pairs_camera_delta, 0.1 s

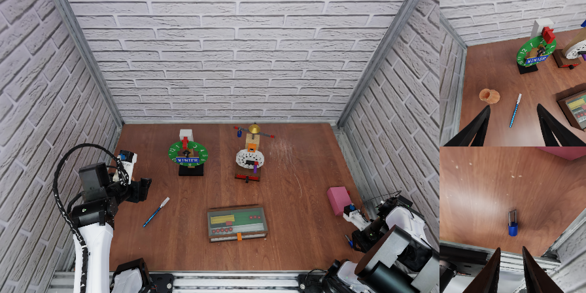R 488 343 801, 0 66 75, 95 -24 21, 34. L -267 108 752, 17 -21 96, 98 15 -14, 72. Camera 896, 0 -62 -79

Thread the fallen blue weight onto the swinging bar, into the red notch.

R: position x=+0 y=-7 z=+5 rotation rx=+2.5 ry=-0.1 rz=+0.1 grip=+1 | L: position x=+0 y=+0 z=+0 grip=-1
